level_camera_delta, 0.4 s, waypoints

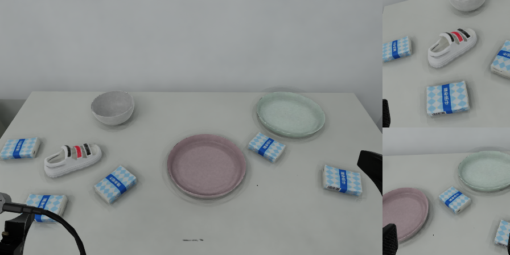R 257 274 216, -24 44 87, 97 19 17, 82. L -272 345 186, -4 52 85, 98 18 -7, 94. Camera 527, 0 70 71, 100 0 0

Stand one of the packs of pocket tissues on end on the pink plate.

R461468531489487508499 L509487522487508503495
